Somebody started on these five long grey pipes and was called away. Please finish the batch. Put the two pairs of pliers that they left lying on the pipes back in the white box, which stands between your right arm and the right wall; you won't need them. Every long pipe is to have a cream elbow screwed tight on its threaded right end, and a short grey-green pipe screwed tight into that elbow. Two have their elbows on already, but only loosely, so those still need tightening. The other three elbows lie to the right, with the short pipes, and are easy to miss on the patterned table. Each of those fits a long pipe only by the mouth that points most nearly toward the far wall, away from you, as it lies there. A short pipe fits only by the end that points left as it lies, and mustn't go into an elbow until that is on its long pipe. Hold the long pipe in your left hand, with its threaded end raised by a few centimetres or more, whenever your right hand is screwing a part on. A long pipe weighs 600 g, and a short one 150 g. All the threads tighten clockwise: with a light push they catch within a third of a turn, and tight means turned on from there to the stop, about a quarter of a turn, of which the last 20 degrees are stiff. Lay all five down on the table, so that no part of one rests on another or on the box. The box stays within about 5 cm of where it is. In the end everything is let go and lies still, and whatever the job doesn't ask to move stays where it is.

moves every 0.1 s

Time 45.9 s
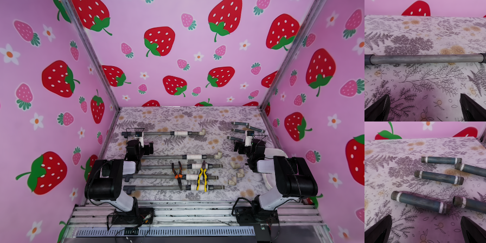C550 R589710383497547588600506500093 L436710383505550587600498495094

R500485500 L500493500500500500460
R500470500 L500487500500500500460
R500469501 L500486501501500500463
R492465498497501500465 L501481503499505504483
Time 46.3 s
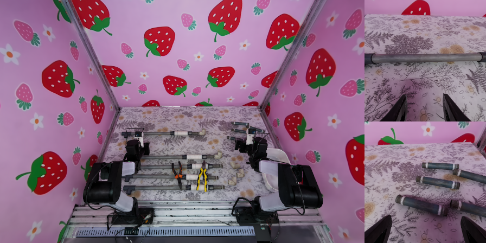C550 R589703383497546589600506500085 L436709382506551586600498495043

R483473490489502501465 L501480505497510507491
R480479485485502501481 L501479505496511509500
R477486479484504501500 L504482504495513510500
R476501473482506501500 L509490502493515510500
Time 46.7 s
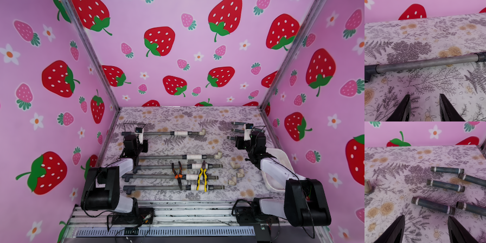C550 R581694380496553585600506501059 L436703384508554583599506486038

R471510467480507501500 L510492502492516510500
R482508475485507501500 L508492501494512508500
R485501478487508500500 L510492502495512508500
R483499478488509500500 L512494503494513508500
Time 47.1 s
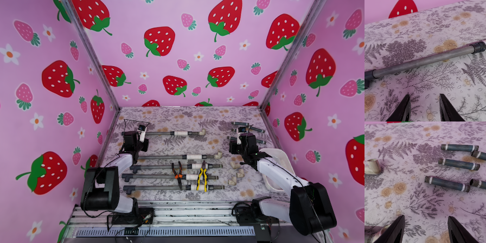C550 R573698372496566575600506499059 L437703384511561579596512477038

R474496475487508500500 L514492505494515509500
R481495481491507501500 L513493505496513507500
R485497480490509500500 L514498504495513507500
R483500477489509500500 L514502502493514508500
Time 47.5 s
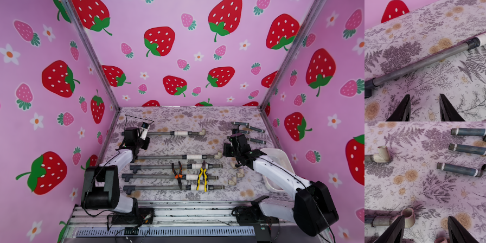C550 R562698364497575566600507496059 L440700386514566574592520465038

R473499474487508500500 L516500505493515509500
R481499480490507500500 L513498505495512507500
R484501480489508499500 L514499504494513507500
R483502477488509498500 L514501503493513508500
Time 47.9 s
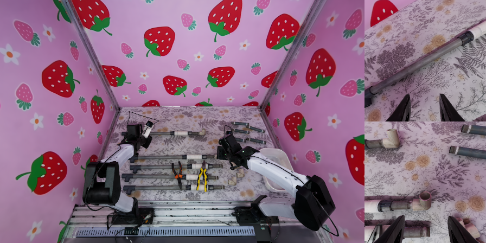C550 R553699358498582557600507494059 L443700387517571568585524454038

R474501474487508498500 L515500505493515509500
R482499480490507499500 L512500503495512507500
R485500479490508498500 L511501503494512507500
R483500476488508498500 L512501503493513508500
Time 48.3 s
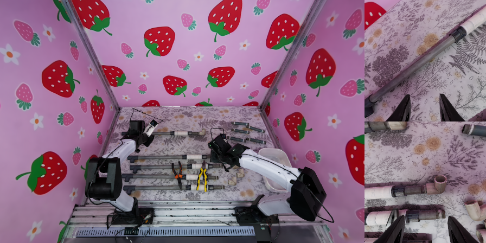C550 R545699352499587549599507491059 L445700389518575563579528445038

R473500473487507498500 L515500506493514509500
R481500479490506498500 L512499503495511507500
R483503477489507499500 L510501501494511508500
R481505474487507499500 L509503501493512509500
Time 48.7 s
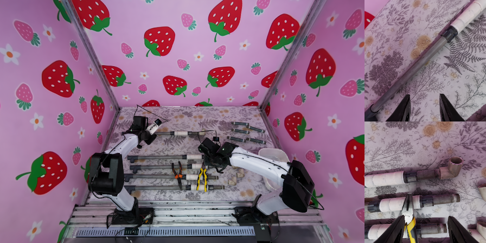C550 R535700345501592539599505487059 L450700390519581556568530433038

R472505471485506499500 L511501505492513510500
R478504476488505499500 L509501503494510508500
R486515480487505499500 L509502501493511509500
R491526483485506499500 L509503500492513510500
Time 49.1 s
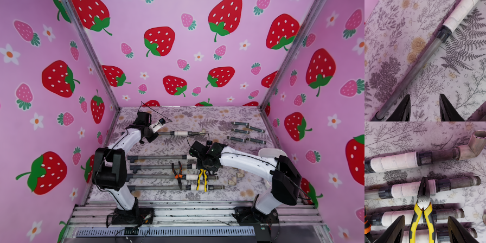C550 R526703339500596528599504484059 L453700392518585550558531425038

R490532484485505498500 L511502503492513511500
R493522488489504499500 L513502503491516513500
R495508493494503500500 L515503502489518515500
R497499497497502501500 L516504503487520516500
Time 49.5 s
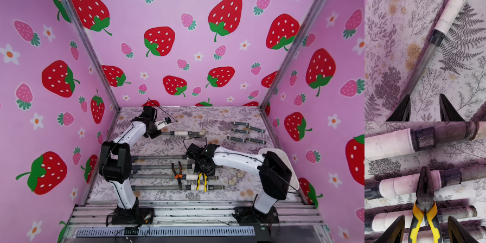C550 R525710336502598517598501481059 L458699396515590542542532415038

R499498498 L515505501486521517500
R500498499 L508506495489515513500
R500498499 L506506492489514513500
R501498499 L505506492489513512500
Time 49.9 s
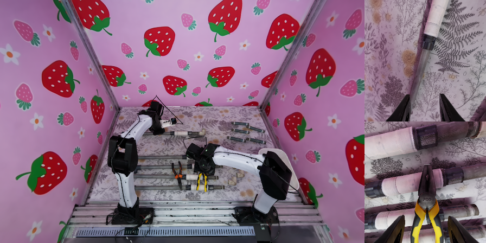C550 R524710335501599517598502480059 L462699398510594533526530408038

R502499499 L507503498490513511500
R503501499 L505505495491510508500
R502501499 L503505492491509508500
L503505493491509508500
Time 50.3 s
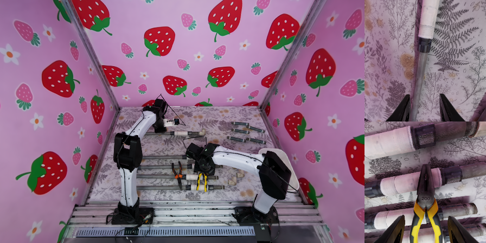C550 R524710335502599516598501480059 L464699399505596527512526404038

L506504497492510509500
L507504497492510509500
L505505494492509508500
L501505492493506506500
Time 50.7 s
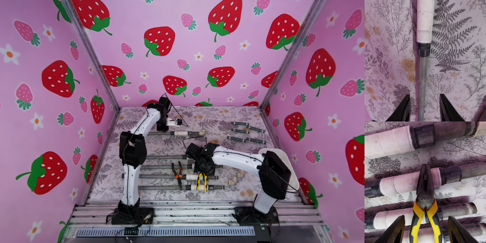C550 R524710335503599516598501480059 L467699401500597523502523403038

L498505491494503504500
L498504493495502503500
L499504495496501502500
L500503496496501501500
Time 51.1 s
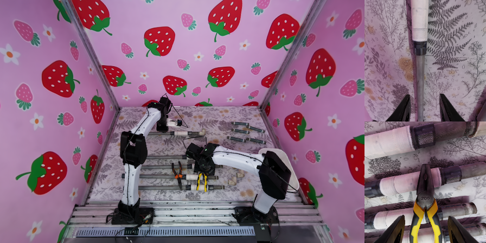C550 R524710335503599516598501480059 L466700399498598520500521402038

L500504496497501501500
L500503497
L501501498
hold
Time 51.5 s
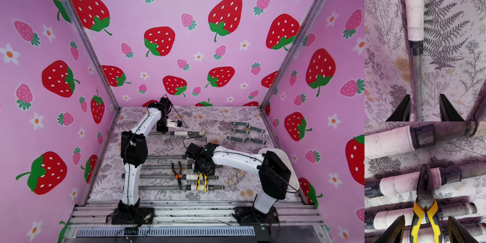C550 R524710335503599516598501480059 L466700399498598518499518402038

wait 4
R500501498
R499502496
R499504495
R499505493
R500513496
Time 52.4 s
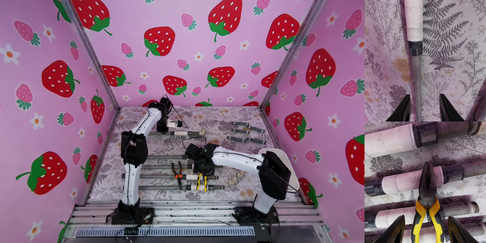C550 R523710335502599516598501480059 L466700398497598518499518402038

R502521498
R503523499
R503520499
R502515500
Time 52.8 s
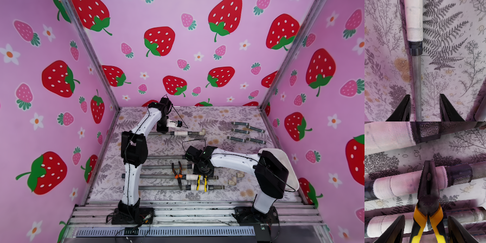C550 R523714334502599516598501480059 L466700398497598518499518402038

R502513500
R503512499
R504510498
R505508497499499498460
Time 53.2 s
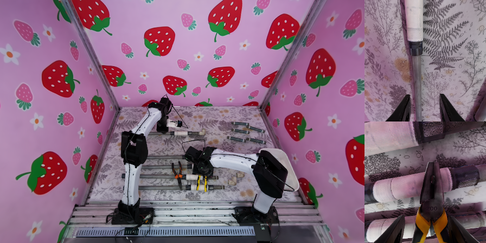C550 R523716335502599516598501480051 L466700398498598518499518402038

R505507497499499498460
R503506498500499499460
R503506498500500499460
R503506498499500499460
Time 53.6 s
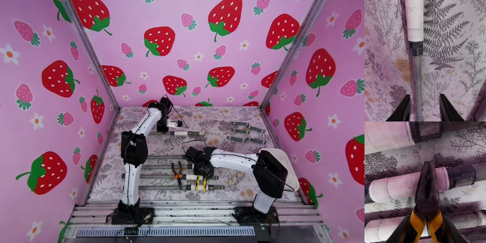C550 R523716335503599516598501480043 L466700399498598518499518402038

R503486498
R503466498
R502467498
R500470500
R500479500
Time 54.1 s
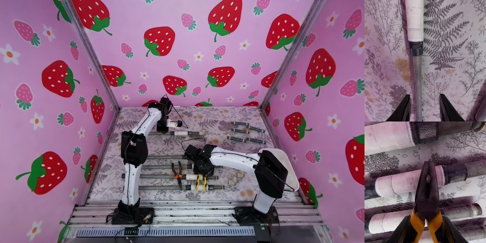C550 R524712334504599515598499480043 L466700399498598518499518402038

R501482499
R499482501502500502490
R498482502503500503490
R497483503503500503490
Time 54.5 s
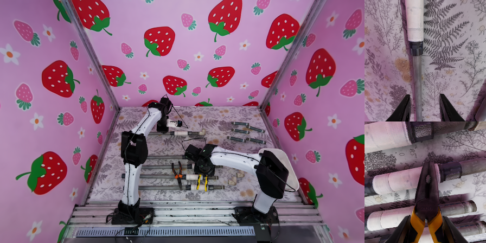C550 R524710334505599514598498480043 L466700399498598518499518402038

R498487503502500503490
R499493502
hold
hold
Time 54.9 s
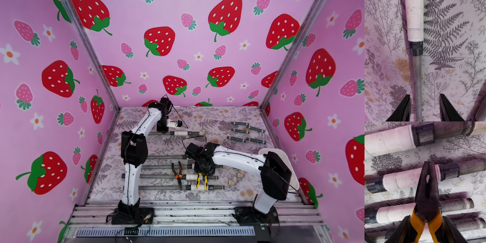C550 R524707334503599515598500480043 L466700399498598518499518402038

hold
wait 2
R509485502500499499490
R518468503499498498490
R532469505498498498490
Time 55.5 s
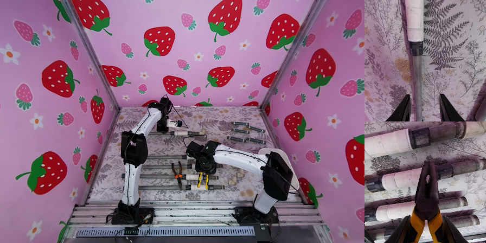C550 R525705334504599515598499480043 L466700399498598518499518402038

R542476506498498498490
R549491502496497496490
R551504499494495494490
R550510497493494494490
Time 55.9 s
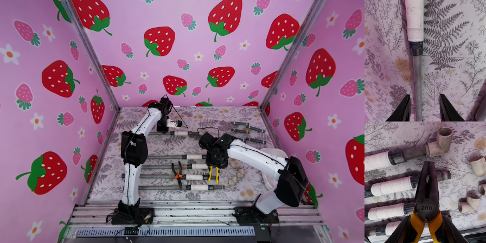C550 R540697339505599515598499478043 L466700399498598518499518402038

R546510498494494496490
R545508499495494497490
R544507500495493498490
R542508500495493498490
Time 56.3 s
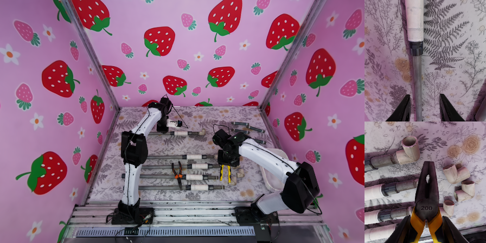C550 R555698340507599512598496479043 L466700399498598518499518402038

R542508499495492498490
R542508498494492499490
R540508498494492499490
R541507498494492500490
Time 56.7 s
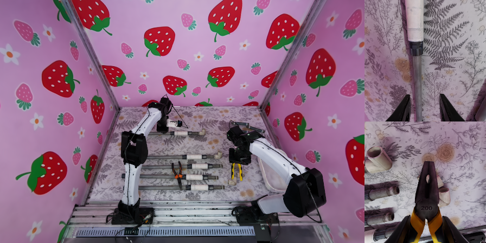C550 R568699342508599510598494480043 L466700399498598518499518402038

R540507496494491500490
R538506495494492500490
R538505494494491501490
R538505493494491501490
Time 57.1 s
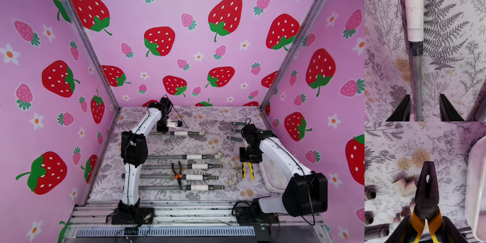C550 R582699343509599507598493482043 L466700399498598518499518402038

R536505493494491502490
R536503493495491502490
R536502494495491503490
R533501495496491503490
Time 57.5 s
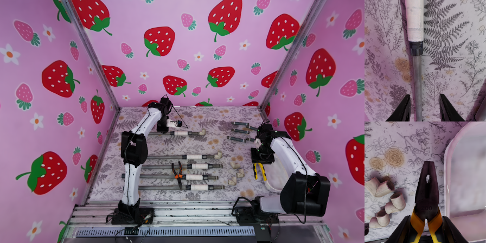C550 R598699341508600503598492484043 L466700399498598518499518402038

R533500497496491504490
R534500500496490504490
R532501500496491504490
R533503500497491505490
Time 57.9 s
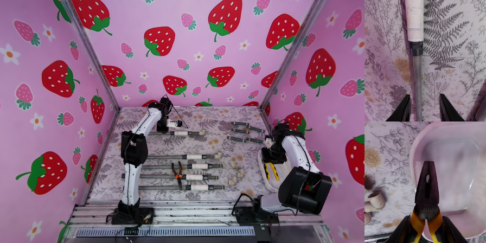C550 R611697340507600501599493487043 L466700399498598518499518402038

R535503499497491505490
R532504499497492505490
R532508500498492505490
R532513500499491506490
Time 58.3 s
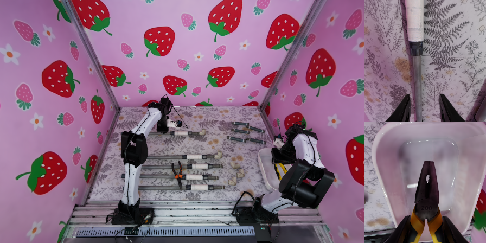C550 R623698339506600499599494490043 L466700399498598518499518402038

R528514501499492506490
R522525503500493505490
R514531506501494504490
R509535506501495504490
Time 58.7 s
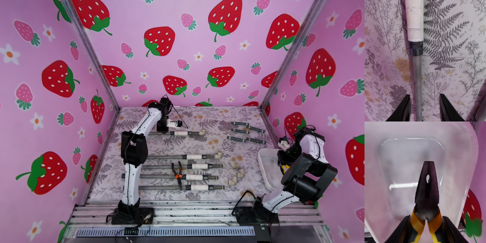C550 R631701338504600498600496493043 L466700399498598518499518402038

R503530504501497504490
R500528502500498504490
R497526502501498503490
R496527501500498504490
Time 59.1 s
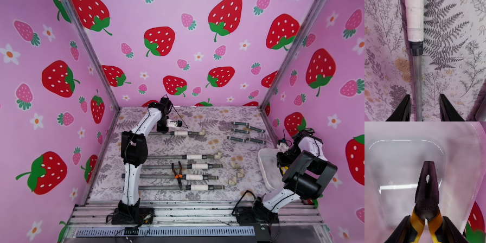C550 R633708339504600499600496495043 L466700399498598518499518402038

R495527500500499504490
R495524501500499504490
R495522501500499504490
R495521500500499504490
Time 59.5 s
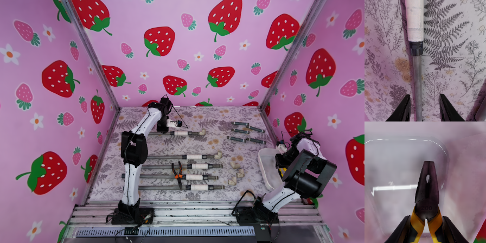C550 R633712339505600500600495495043 L466700399498598518499518402038

R495521499499499505490
R494521499499499505490
R494518499499499505490
R493515498499499505490
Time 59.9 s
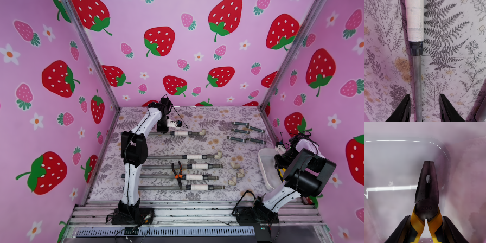C550 R634715340505600500600495495043 L466700399498598518499518402038

R493513497499499505490
R493512497499499505490
R492513497499499505490
R492513496499499505490
